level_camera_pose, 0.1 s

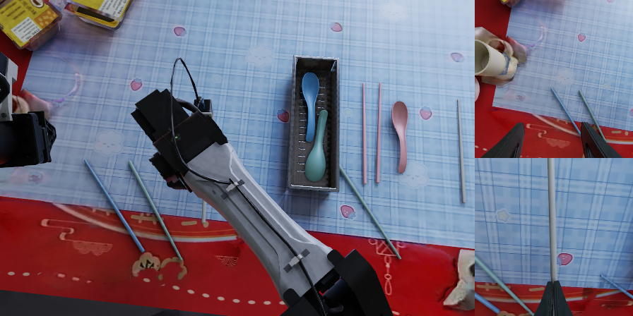R -64 672 182, 1 99 15, 100 -1 -2, 4. L -307 525 202, -2 89 45, 100 -1 6, 58. Camera 754, -1 95 30, 100 1 0
R484668296501599515600499498004 L423631301498589545600499506058

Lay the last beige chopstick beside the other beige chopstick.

R505663298497598519600503499000 L423631301498589546600499506059
